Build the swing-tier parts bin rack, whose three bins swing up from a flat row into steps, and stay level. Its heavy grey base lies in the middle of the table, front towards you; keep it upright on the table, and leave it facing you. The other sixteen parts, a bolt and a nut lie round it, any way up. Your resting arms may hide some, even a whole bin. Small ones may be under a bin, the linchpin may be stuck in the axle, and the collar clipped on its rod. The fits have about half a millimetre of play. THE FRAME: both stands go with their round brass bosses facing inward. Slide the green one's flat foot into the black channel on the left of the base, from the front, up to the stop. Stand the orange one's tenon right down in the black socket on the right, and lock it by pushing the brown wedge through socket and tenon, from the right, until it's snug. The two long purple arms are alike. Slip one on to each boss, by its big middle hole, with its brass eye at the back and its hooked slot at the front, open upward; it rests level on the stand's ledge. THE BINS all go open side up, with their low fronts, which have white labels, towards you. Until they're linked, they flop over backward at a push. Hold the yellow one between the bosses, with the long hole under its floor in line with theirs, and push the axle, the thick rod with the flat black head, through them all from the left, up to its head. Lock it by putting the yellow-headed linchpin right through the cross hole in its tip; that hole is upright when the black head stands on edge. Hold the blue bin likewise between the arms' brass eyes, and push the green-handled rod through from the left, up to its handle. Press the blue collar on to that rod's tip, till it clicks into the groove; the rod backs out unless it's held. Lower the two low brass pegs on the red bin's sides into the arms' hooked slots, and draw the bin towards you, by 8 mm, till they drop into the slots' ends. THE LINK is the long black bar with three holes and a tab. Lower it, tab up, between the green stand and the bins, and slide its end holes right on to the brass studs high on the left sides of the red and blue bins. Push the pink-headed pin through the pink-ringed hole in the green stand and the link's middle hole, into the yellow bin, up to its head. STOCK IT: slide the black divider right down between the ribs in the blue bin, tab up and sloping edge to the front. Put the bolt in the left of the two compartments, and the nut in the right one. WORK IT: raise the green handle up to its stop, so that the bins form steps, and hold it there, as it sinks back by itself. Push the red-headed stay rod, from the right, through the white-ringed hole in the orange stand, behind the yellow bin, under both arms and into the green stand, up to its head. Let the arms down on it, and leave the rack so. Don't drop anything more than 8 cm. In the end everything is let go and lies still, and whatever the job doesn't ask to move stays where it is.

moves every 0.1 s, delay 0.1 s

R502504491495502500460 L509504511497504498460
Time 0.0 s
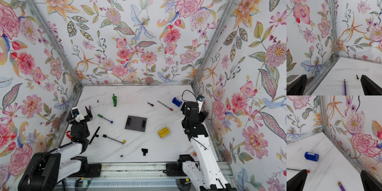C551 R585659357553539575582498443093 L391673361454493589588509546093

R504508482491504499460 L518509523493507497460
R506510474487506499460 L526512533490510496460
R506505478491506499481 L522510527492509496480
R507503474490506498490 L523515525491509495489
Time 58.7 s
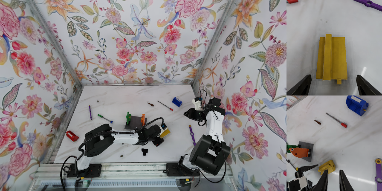C551 R574684358457576549587549498020 L532720336559573536552500415078

R499497501 L509504510
R499497500 L510503510
R499497500 L509501510
R500497500 L507499509
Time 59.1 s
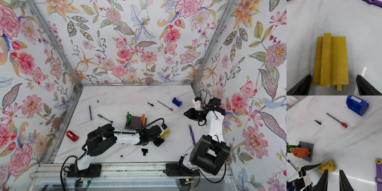C551 R574684358457576549587550499020 L534723336559573535552500415078

R500497500 L506497509
R500498500 L506496509
R499498501 L505496508
R499498500 L504497508
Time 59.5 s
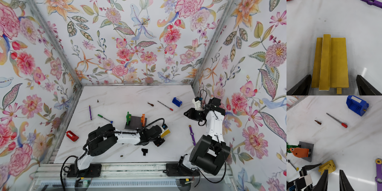C551 R574684358457576549587550499020 L534723336559572536552500415078

R500498500 L504498508
R500498500 L504498508
R500498500 L504498508
R499498500 L504498508
R500498501 L504498508
R500498500 L503498507
R500498500 L502499503
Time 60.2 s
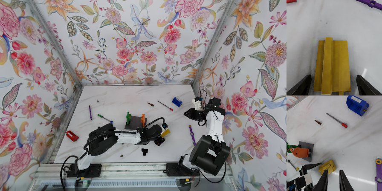C551 R574684358457576549587550499020 L535722338559572536553499415078

R500498500
R499498501
R499498500
R500498500
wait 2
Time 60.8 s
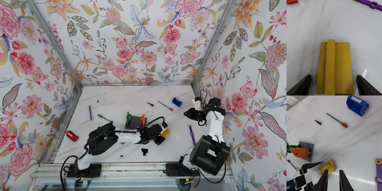C551 R574684358457576549587550499020 L535722339560572537553499415078

hold
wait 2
L500500500500500500460
L500500500500500500460
L500500499500500500460
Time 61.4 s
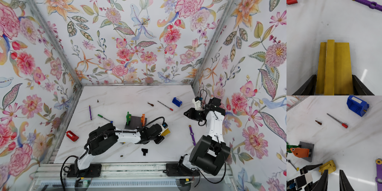C551 R574683358457576549587550499020 L535722339560571536552499415056

L500500500500500500460
L500500500500500500460
L500500500500500500460
hold
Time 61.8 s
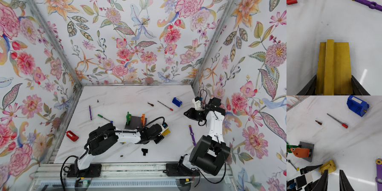C551 R574683358457576549587550499020 L535722339560571536552499415052

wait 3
R500500500500500500540 L500485500
R500500500500500500540 L500470500
R500500500500500500538 L500456500500499499490
R500500500500500500518 L500457500
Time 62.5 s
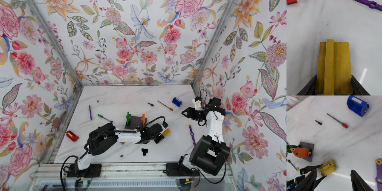C551 R574683358457576549587550499063 L535721339559573536552500415052

R500500500500500500510 L498446499500495491490
L497440497499491486490
L496449497498491487490
L493452498497488484490
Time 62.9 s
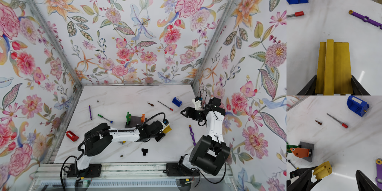C551 R574683358457576549587550499076 L536710339562569537555496416052

L490457500496485482490
L487457500495482479490
L488449501495481476490
L490443501495481473490
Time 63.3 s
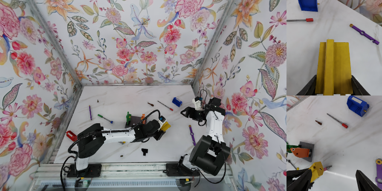C551 R574683358457576549587550499076 L533702339566563542563485424052

L489440500495482471490
L487443500494483471490
L485445499494483471490
L484447499493484471490
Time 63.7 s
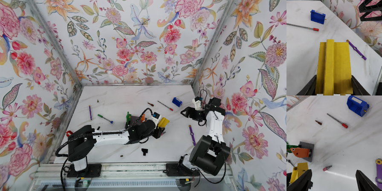C551 R574683358457576549587550499076 L530690339571550549568466436052

L482447498493485470490
L480448497493485470490
L479448497492486469490
L478449496492487469490
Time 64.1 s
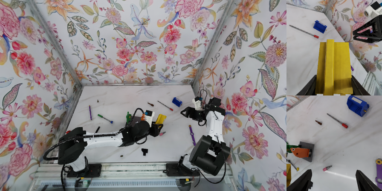C551 R574683358457576549587550499076 L526679338575536556566446448052

L476451496492488469490
L474452496491488469490
L473454495491489469490
L472455495491490468490
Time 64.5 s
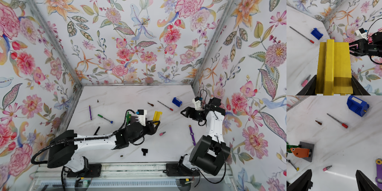C551 R574683358457576549587550499076 L521669338576522562555427459052

L471457494490491468490
R488493505500499502500 L472462494491492471490
R475487510501499504500 L474465494492494473490
R465481514501499506500 L476468494493495475490
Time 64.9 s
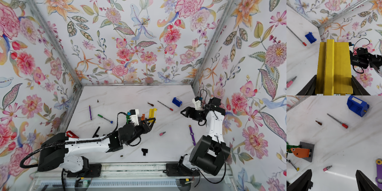C551 R573682358457576549587550499076 L514660336575509566537412470052

R461478513501499507500 L475471494493495476490
R463477513500500508500 L475472494493496477490
R465478513500501508500 L474473494493496477490
R464479510500501509500 L474474494493497477490
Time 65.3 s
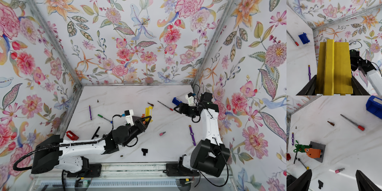C551 R561677361450573547584555503076 L510655335573500568523406476052

R463478508499501509500 L473475493493497477490
R464477507500501509500 L474477493493497478490
R463476506500501509500 L473477492493498478490
R463476504499501509500 L473478493493498477490
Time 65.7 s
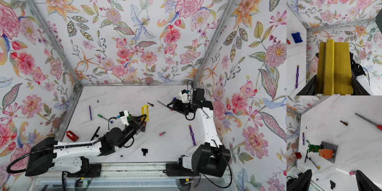C551 R547670363442568545578563505076 L503649334570490571504402483052

R464477503499501509500 L472480493493499478490
R464476501499500509500 L472481493493499477490
R464476499499500510500 L472481492493499477490
R464476497499500509500 L472482492493500478490
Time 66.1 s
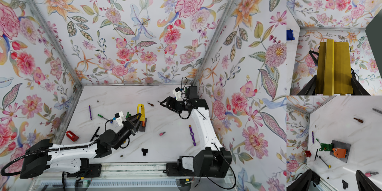C551 R534663361435564541572569505076 L497645333566482573486402489052

R464475495498499510500 L472483492493500478490
R464474494498499510500 L471484492493500477490
R466474494498499510500 L472485493493500478490
R466474491497499510500 L479489494495501483490
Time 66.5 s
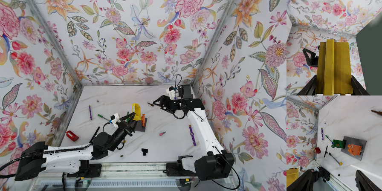C551 R523657358429560537566575505076 L491641332562476575470405494052

R466474489497498510500 L485491495497501488490
R467474488497498509500 L490495496498501493490
R468474486497498509500 L491498496498500495490
R469473485496498510500 L492498496499500496490
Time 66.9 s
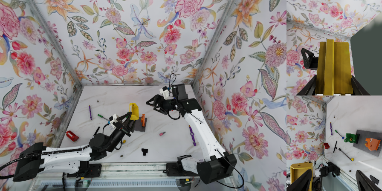C551 R511650351421555529558581504076 L488639331559471575459409497052

R472475485497498509500 L492498496499500497490
R480480492498499507500 L492499496499501497490
R483483494499500506500 L493499496
R486485495499500506500 L493499496
